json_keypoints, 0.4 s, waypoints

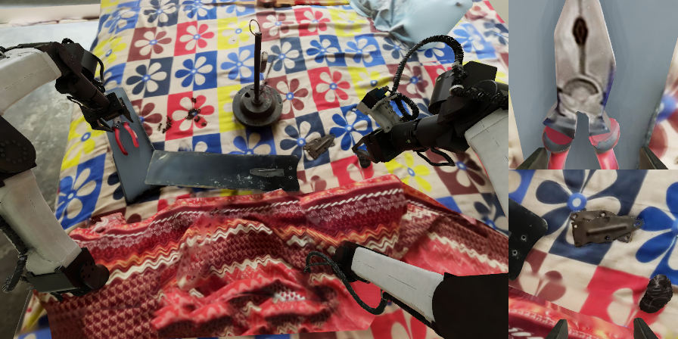R 288 -370 161, 35 22 -91, 50 -87 -1, 48. L 455 352 39, 2 -1 -100, 53 -85 1, 66. Camera 60 -72 577, 37 -3 -93, -4 -100 2
{"right": {"points": [245.2, -396.1, 270.6, 270.8, -340.7, 161.9, 304.7, -399.5, 161.1]}, "left": {"points": [452.6, 353.3, 158.9, 477.4, 315.8, 39.5, 431.8, 389.2, 38.3]}}

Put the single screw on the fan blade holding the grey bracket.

{"right": {"points": [245.1, -396.1, 270.6, 270.7, -340.5, 161.8, 304.8, -399.8, 161.1]}, "left": {"points": [461.8, 288.6, 183.5, 463.3, 259.3, 63.6, 459.6, 317.1, 63.4]}}
